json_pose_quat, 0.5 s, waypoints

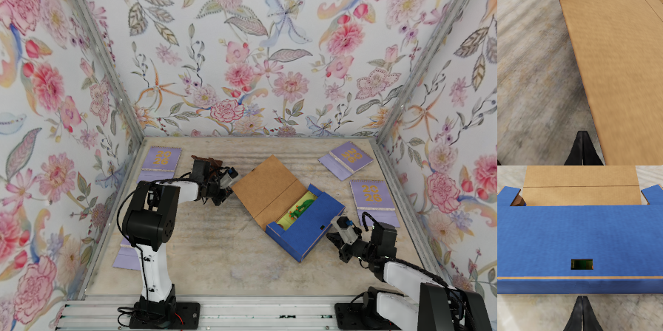R 237 -224 44, 61 60 -52, 70 -71 -1, 0. L 427 131 34, 39 -61 -69, -86 -51 -3, 0. Camera -136 65 878, 64 -1 -77, 0 -100 1
{"right": {"position": [0.237, -0.224, 0.044], "rotation": [0.190, -0.806, -0.329, -0.454], "gripper": 0.000}, "left": {"position": [0.427, 0.131, 0.034], "rotation": [0.181, 0.796, -0.459, 0.350], "gripper": 0.000}}

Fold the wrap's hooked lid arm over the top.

{"right": {"position": [0.238, -0.224, 0.048], "rotation": [0.191, -0.801, -0.333, -0.460]}, "left": {"position": [0.421, 0.131, 0.024], "rotation": [0.186, 0.801, -0.461, 0.334]}}
